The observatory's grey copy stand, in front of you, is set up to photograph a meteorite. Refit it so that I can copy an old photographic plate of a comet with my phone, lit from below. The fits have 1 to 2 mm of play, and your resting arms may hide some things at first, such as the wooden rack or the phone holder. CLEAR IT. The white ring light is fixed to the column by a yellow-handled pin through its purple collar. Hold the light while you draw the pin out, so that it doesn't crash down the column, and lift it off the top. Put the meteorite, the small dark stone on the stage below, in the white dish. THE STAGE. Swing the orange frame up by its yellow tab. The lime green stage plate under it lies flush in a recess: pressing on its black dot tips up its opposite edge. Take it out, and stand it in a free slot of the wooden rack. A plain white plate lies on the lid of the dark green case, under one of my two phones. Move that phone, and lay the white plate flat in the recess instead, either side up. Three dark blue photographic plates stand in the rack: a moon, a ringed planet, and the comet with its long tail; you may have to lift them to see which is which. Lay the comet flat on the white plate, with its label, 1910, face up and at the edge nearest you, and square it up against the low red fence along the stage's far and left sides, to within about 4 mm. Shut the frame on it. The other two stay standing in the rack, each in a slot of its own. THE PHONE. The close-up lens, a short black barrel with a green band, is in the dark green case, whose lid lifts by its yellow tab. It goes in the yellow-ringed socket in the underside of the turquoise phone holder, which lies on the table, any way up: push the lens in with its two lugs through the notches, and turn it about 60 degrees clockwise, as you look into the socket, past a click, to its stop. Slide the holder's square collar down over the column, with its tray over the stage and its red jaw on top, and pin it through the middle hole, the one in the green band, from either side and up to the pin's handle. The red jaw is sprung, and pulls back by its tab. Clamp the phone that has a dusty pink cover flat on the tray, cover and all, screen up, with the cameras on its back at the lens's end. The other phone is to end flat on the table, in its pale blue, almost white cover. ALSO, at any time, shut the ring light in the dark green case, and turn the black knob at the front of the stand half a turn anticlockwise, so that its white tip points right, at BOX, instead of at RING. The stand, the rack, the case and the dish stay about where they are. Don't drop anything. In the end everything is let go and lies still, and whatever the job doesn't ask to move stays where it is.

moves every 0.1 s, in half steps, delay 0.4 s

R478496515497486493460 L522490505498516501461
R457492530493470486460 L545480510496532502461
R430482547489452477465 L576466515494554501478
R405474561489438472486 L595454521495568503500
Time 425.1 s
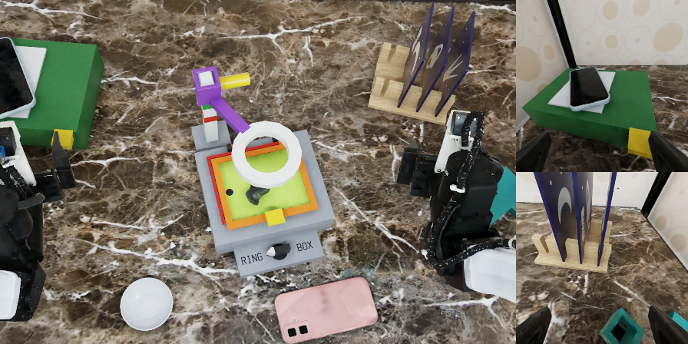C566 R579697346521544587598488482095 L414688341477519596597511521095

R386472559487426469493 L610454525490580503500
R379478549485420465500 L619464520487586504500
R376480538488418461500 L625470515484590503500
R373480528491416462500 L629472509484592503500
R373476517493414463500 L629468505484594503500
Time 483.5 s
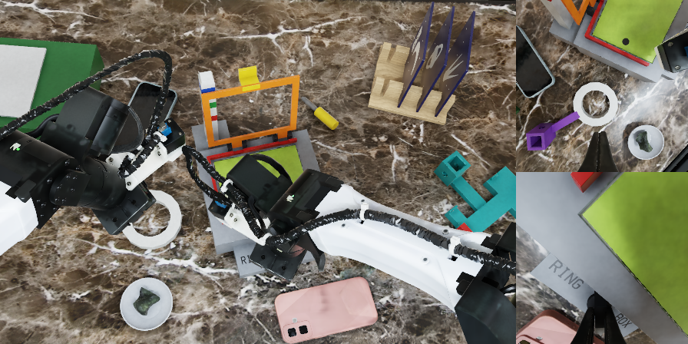C566 R511706304496599510538492592011 L463681316528593524563501422000

R500500500506440495500
R500500500505460497500
R500500500504474498500
R500500500504486500500
R500500500504488500500
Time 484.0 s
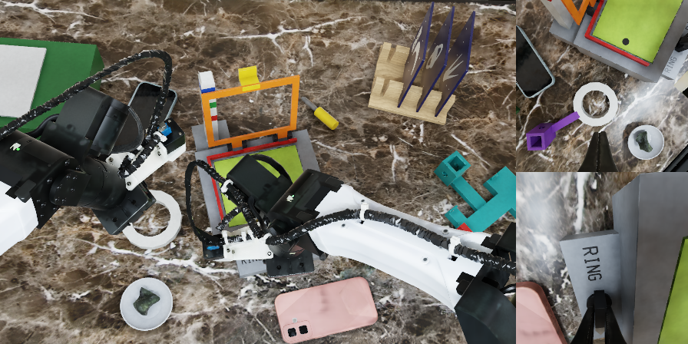C566 R511706304496599510483489598011 L463681316528593524563501422000

R500500500504488500514
R500500500504488500513
R498498501503494501509
R494492501
R494492501
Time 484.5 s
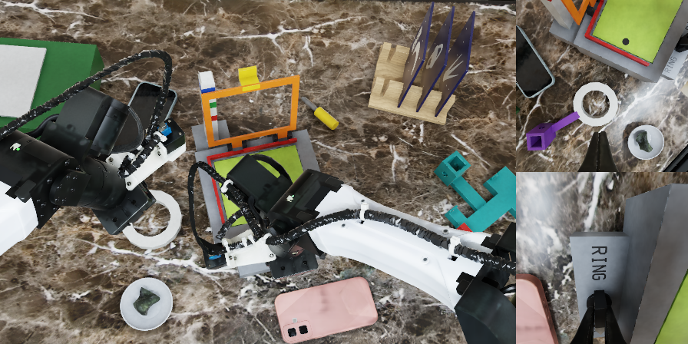C566 R512706304496599510473489596013 L463681316528593524563501422000

R493492499500504504500
R495492498
R496494497
R496496497
R496498497
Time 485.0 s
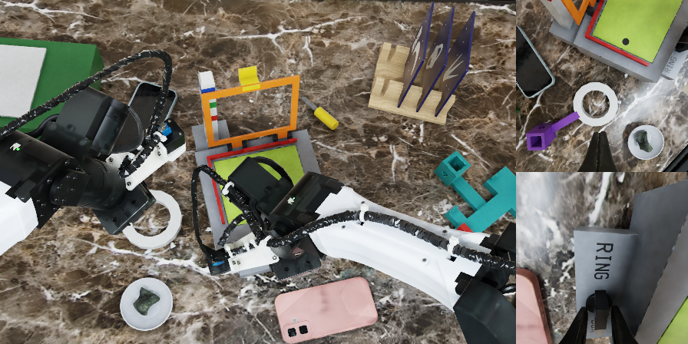C566 R512707304497599512467488594024 L463681316528593524563501422000

hold
hold
hold
hold
hold
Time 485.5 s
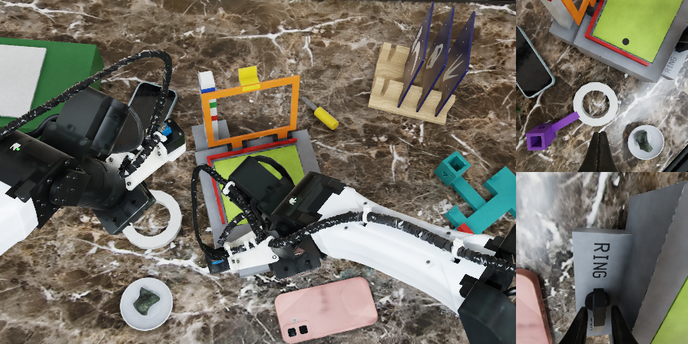C566 R512706304496599512469487594024 L463681316528593524563501422000

R498484501
R499470498
R500450496
R504436494
R513408500488518512500
R523386507476534525500
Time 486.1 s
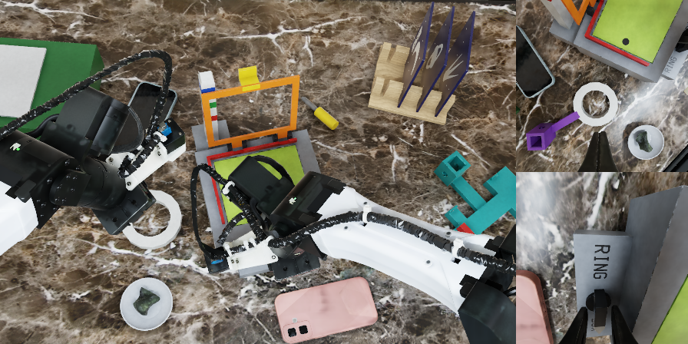C566 R512706304496599512469488594024 L463681316528593524563501422000

R530384512466548534500 L523510507
R536394516459556540500 L547520515
R532422507454556542506 L574532524
R527442500448556545506 L588540535
R521454501450556548500 L590532543503494496500
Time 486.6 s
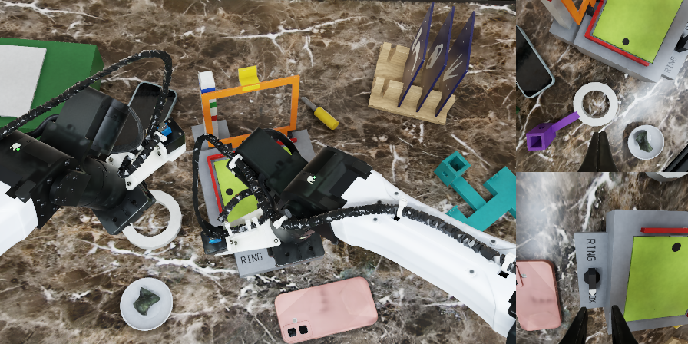C566 R511689306486599510479487597024 L463681316528593524563501422000

R513456509452556552500 L589520550506492495500
R509460514455556555500 L576514548508490494500
R507470514455558555500 L570512544507492497500
R508482516455558555500 L557510535505492497500
R508488521458558556500 L549508532505494497500
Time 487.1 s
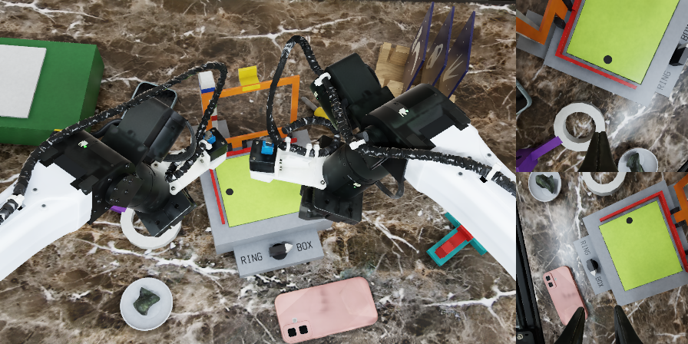C566 R518674311461592497518511598029 L477689317527594520560499420000

R507494528461558557500 L532504525505494497500
R508496534462558558500 L518502520504496498500
R507504539464560559500 L513498518
R508510545466560559500 L512498516
R509518547468558558500 L510500515
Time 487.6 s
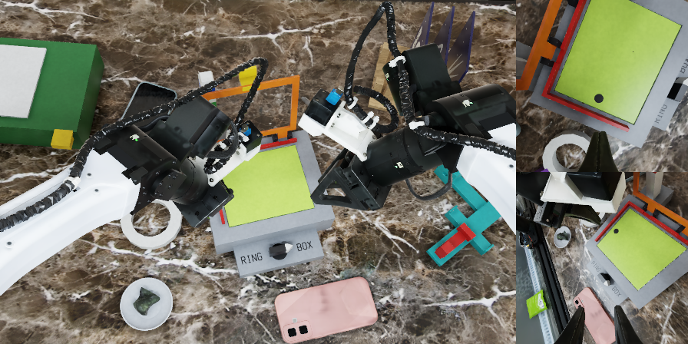C566 R523671315433574496545545577029 L488693322528593521561499421000

R511520550472558558500 L509500514
R512528552477554553500 L508502512
R513532554483550548500 L506500508
R511530555490544543500 L504498505
R513534554494538538500 L503498501
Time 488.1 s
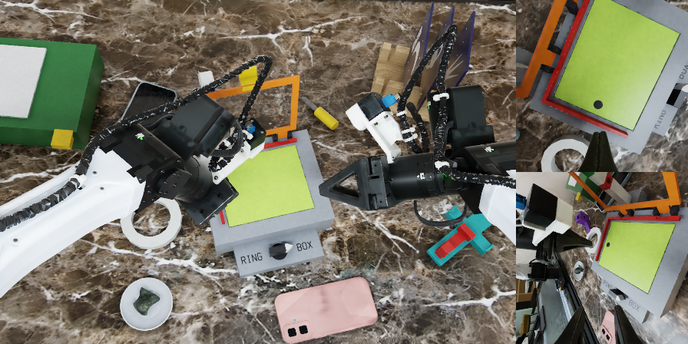C566 R526677319415552511551576539029 L489693323529593522562499422000

R514532547497532530500 L500500500
R514522542501528524500
R510500535508520516500
R511492528511514510500
R510492522512510506500
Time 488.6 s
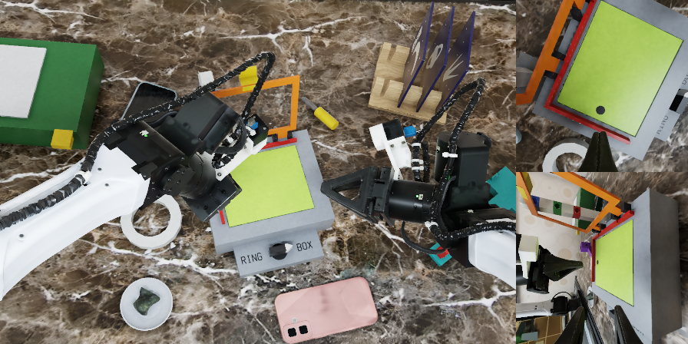C566 R528690323411535529538592508029 L490693324529593523563500422000

R511500514510508502500
R511508510504506500500
R512512507504506498500
R510512506
R506508504
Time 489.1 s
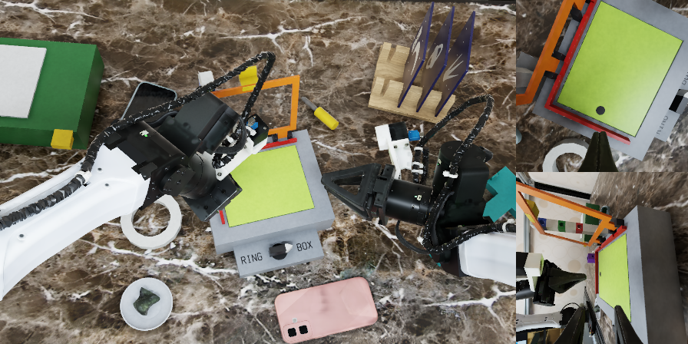C566 R528690327410526536530595506029 L490693324529593523563500422000

R502502504
R501500502
hold
hold
hold
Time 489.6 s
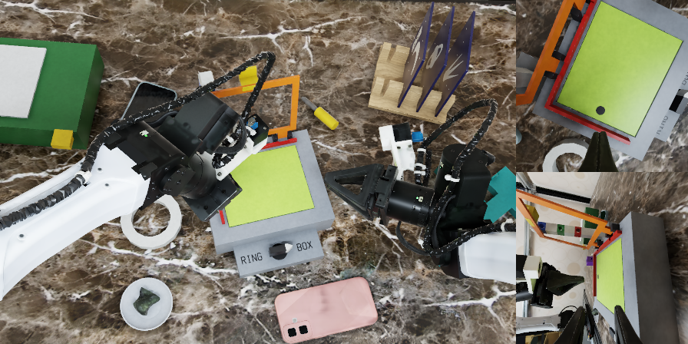C566 R530692328411526538530595506029 L490693324529593523563500422000

hold
L506514504
L514528511
L519542515
L520546515
L516536510
L512526506
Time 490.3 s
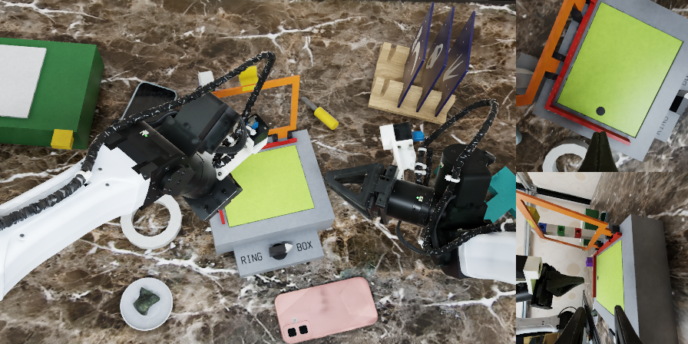C566 R530691328411526539530595507029 L490693325529593523563500422000

L507522501
L504524500
L504520498
L503518496
L503514496
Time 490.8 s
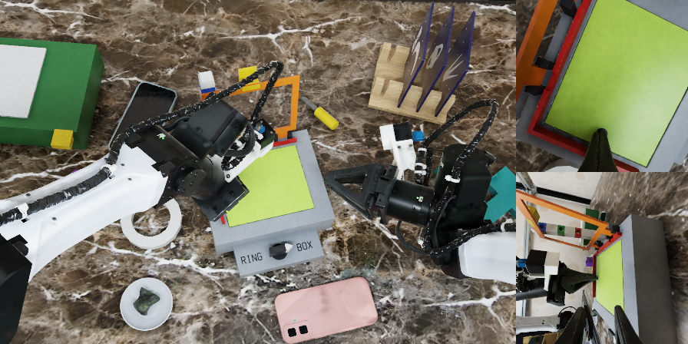C566 R530691328411526539530595507029 L493701327529593523562500422000

L500512496
L500510496
L497508495
L497508495
L495506494
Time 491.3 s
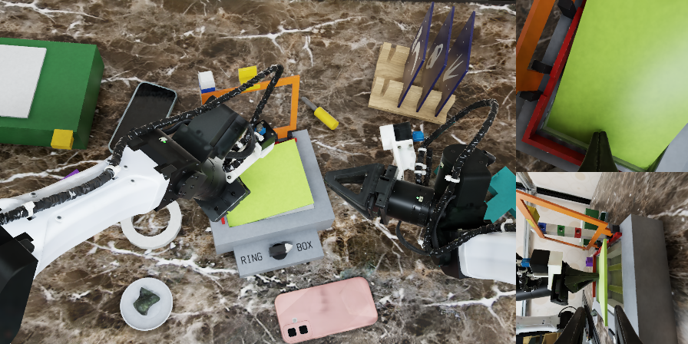C566 R530692328411526539531595507029 L493702327529592524562501422000

L495506494
L495506494
L495506494
L495506494
L495506494
R485500505501500497500 L495506494
R469500510503500492500 L495506494
R454500520504500489500 L496506495
R444498527506500488500 L495506494
R447500537507502492500 L495506494
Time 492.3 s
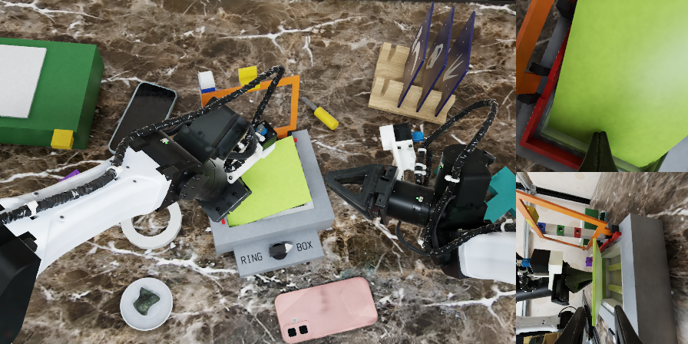C566 R530692328412526539531595506029 L494703328530592525563501422000

R453508536504504494500 L495506494
R465510533 L495506494
R470500530 L495506494
R480490527505504502500 L495506494
R486486522506504504500 L495506494
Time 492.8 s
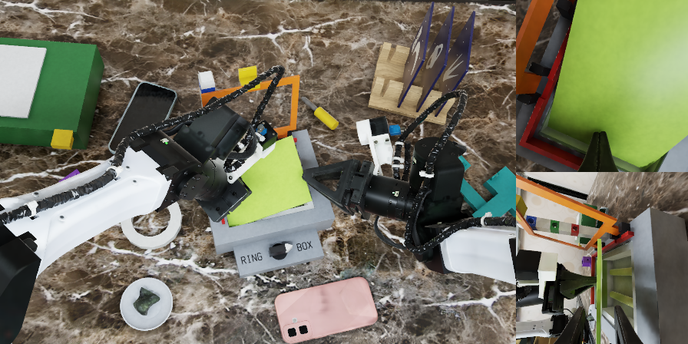C566 R521693329412530537536593509029 L494703328530592525563501422000

R489484519506502504500 L495506494
R490486516506502504500 L495506494
R490486516 L495506494
R491488513 L495506494
R492488511504500503471 L495506494
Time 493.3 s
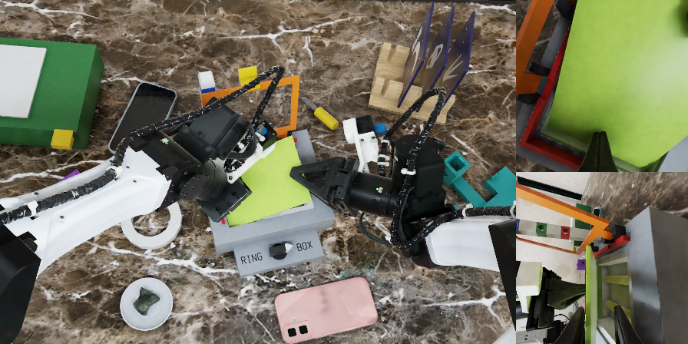C566 R518695332413533538538592507029 L494703328530592525563501422000

R495492507503500501471 L495506494
R497496504501500502488 L495506494
L496506495
L496506495
L496506495
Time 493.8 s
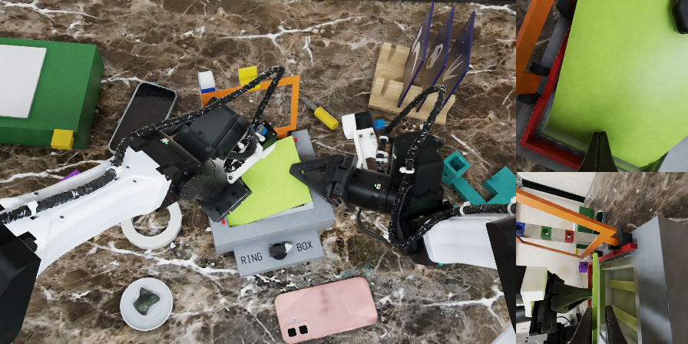C566 R517694333413531539537593509008 L494702328530592525563501422000

L496506495
L496504497
L496504497
L496504497
L498504496
L496504497
L496504497
L498504496
L495486494
L491468491
R505492502 L485442487
R511482504 L479418484499498503500
R518468505 L442402486503490501500
R525456506 L411394496505482497500
R532442502504502498497 L383400516511474495500
R536432501505500497497 L370412538514468493500
R554424469508506485497 L373428555516468492540
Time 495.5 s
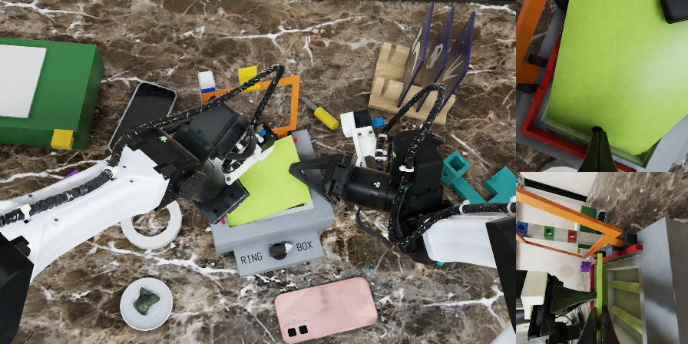C566 R516693333413531538536593508004 L492700325527594521562500422000

R572420438512510474497 L380436564516472492540
R590420430510518455497 L385442575519474493540
R604438434505524442497 L389442582521476492521
R606466476497532428497 L396438592522478491514
R606476509495538420497 L401436603524480491500
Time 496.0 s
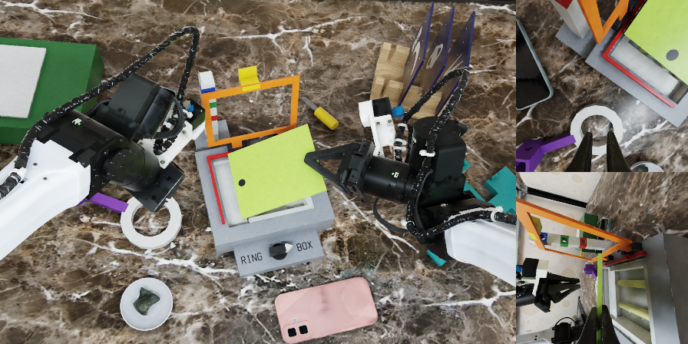C566 R523683333416533542540591508004 L467690327521595524578499437026

R599484548496540418497 L404440615525480492500
R596486571499542416497 L405450617523480493500
R581492594499540420497 L406454619523480493500
R571492606502536426497 L406454623524480495500
R560488615505534433497 L409454628524480495500
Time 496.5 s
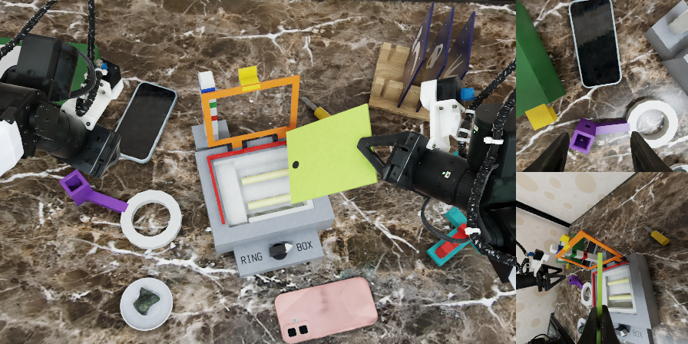C566 R539663331440551561569572508004 L441688339514595529590500456059

R555482622508532438497 L410454630524480495500
R543480626509528445497 L414458630522482496500
R535480628510524451497 L419460628523482498500
R525484626508522456497 L431464620521484499500
R518488625508518461497 L440466611519484498500
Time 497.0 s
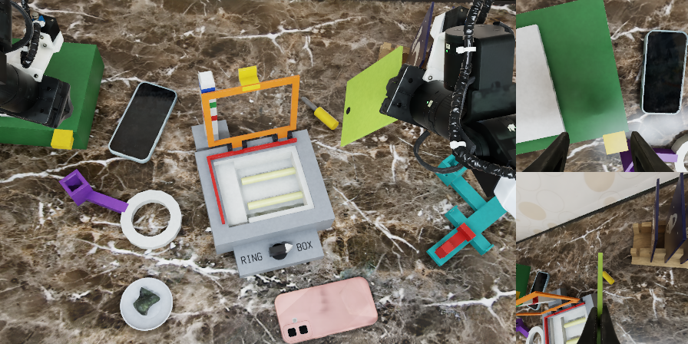C566 R549660354481568571593536490004 L421689359509594534597500474059

R523502611498516468497 L448464599519486498500
R533514597489514472497 L451464588517486498500
R556534546473510482497 L459462571515488499500
R575550504461506492497 L463462562516490501500
R584556471456504497497 L472460543516492501500
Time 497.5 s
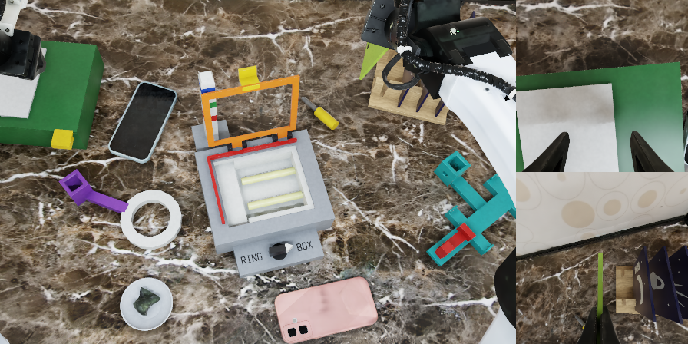C566 R551659383509565575597512479004 L407692380505592538599500485059

R573550467459500502497 L478458528514494502500
R539536470470496503497 L480454523514496502500
R516524477479494501497 L482450527517498503500
R499514480487494502497 L482452527519498502500
R500506487491496500497 L482454527517498503500
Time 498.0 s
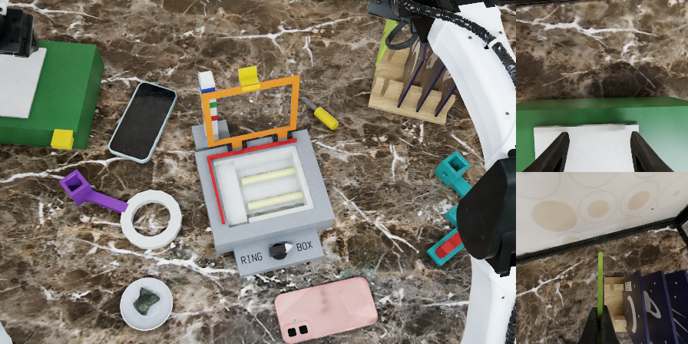C566 R560665393517574565596502472004 L402694389504592538600499491059

R501504488494496501497 L484456526517498503500
R502502490494496501497 L489460523515500504500
R501502493 L497480512510500502500
R503498496 L501490506
R504498500 L502492504
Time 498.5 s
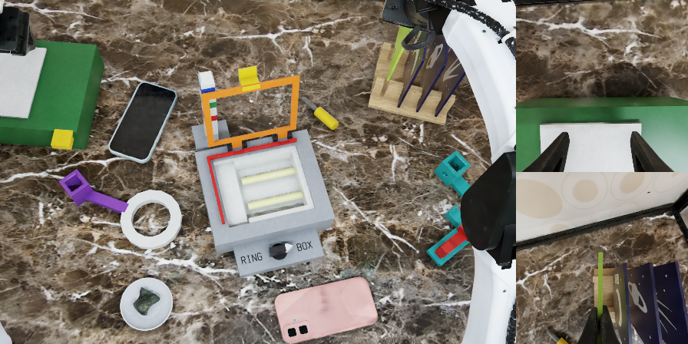C566 R563669391516579559596500472004 L401692390504592540600499492059

R504496500 L504494498
R505498502 L503494496
L504494494
L503488496
L501486497
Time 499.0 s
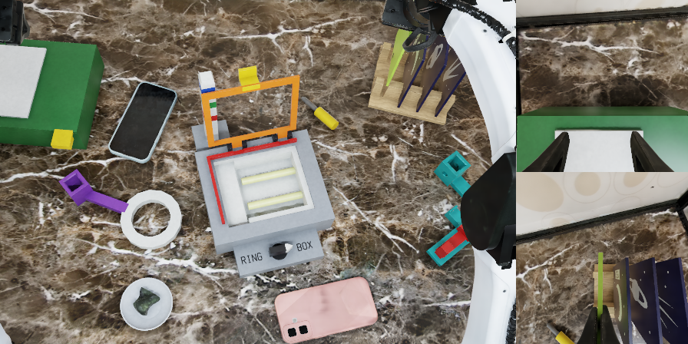C566 R563669390515581557597500475004 L399689393502589545600501493059

L501484502
L501486502
L501490502
L500494500
L500494500
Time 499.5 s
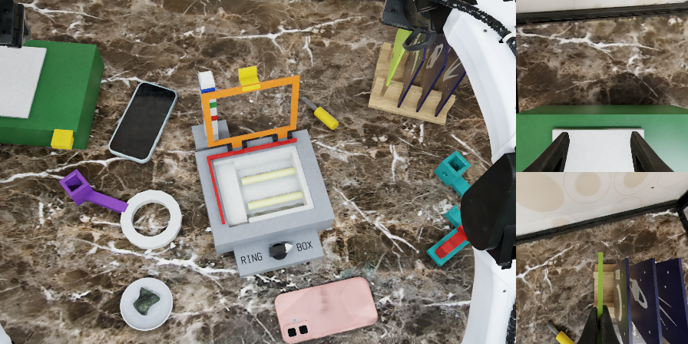C566 R563669390515581557597500475004 L400690392502590544600501493059

L500494500
hold
hold
hold
hold
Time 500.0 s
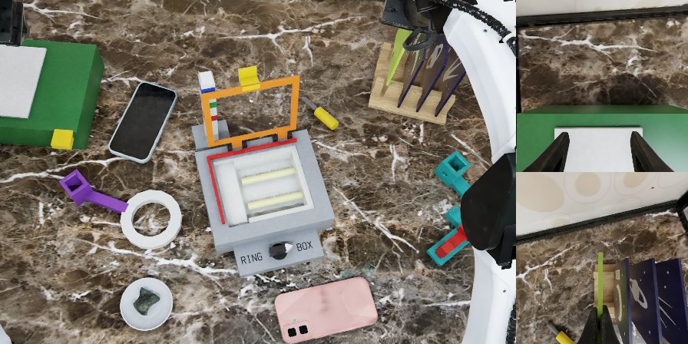C566 R563669390515581557597500475004 L400689392502589545600501493059

R499508498497500499497
R498514496496500500497
R498522496
R498530496
R498540496
R498550496
R499552498
R498550501
R499538503
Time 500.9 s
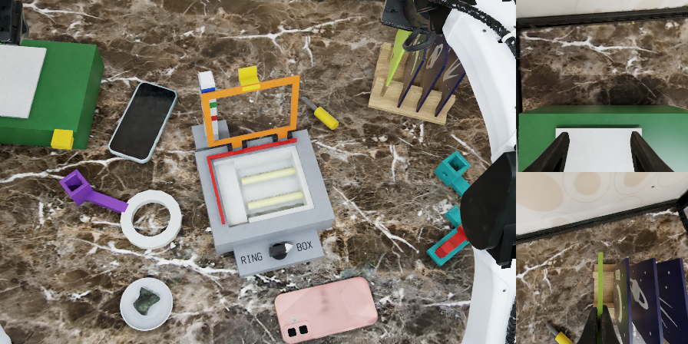C566 R563671390515581556597500475004 L400689392502589545600501493059

R501524502
R501506502
R502506495
R503504492
R502504490
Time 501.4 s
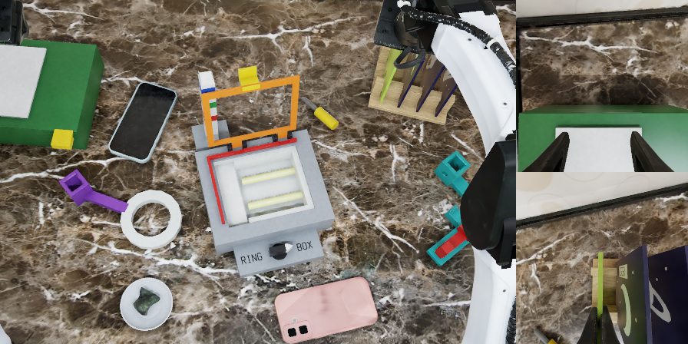C566 R562681390514583554597499475004 L400689392502589545600501493059

R501504488
R501504488
R502504490
R500504491
R500504491
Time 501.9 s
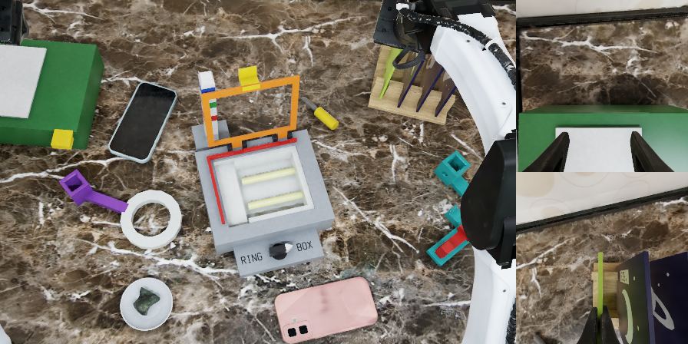C566 R562682391515582556597500475004 L400689392502589545600501493059

R500504491
R501504493
R501504493
R501504493
R501504493
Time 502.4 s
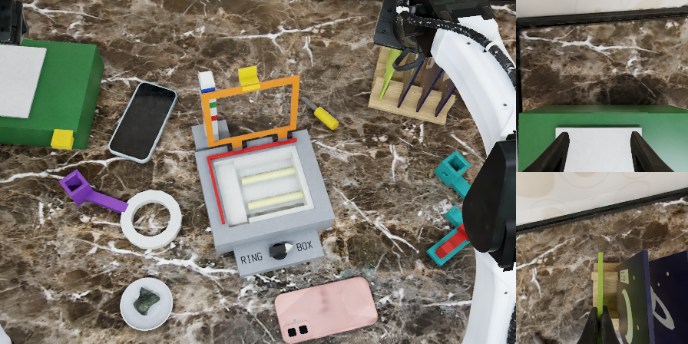C566 R562682390515581557597500475004 L400689392502589545600501493059

R501502493
R501504493
R501502493
R501502493
R499502494
R500502496
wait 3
R500502500500500500515
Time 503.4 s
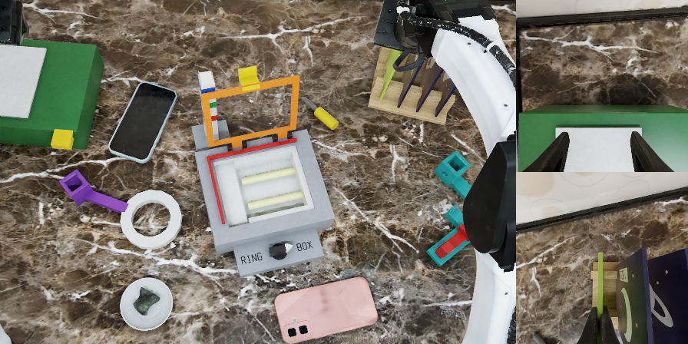C566 R563682390515581556597500475004 L400689392502589545600501493059

R500502500500498500515
R501500502500498500512
R497484517510500502500
R496478524512500503500
R496478524512500503500
R497480521512500501500
R498482519510500502500
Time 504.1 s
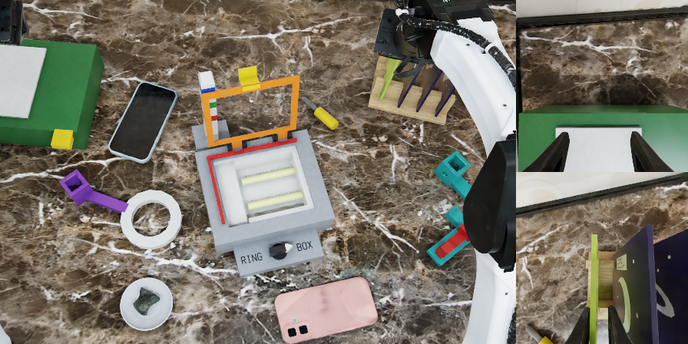C566 R563685386515585551597497475017 L400689392502589545600501493059

R498486514507500501500
R499490507
R499496503
hold
hold
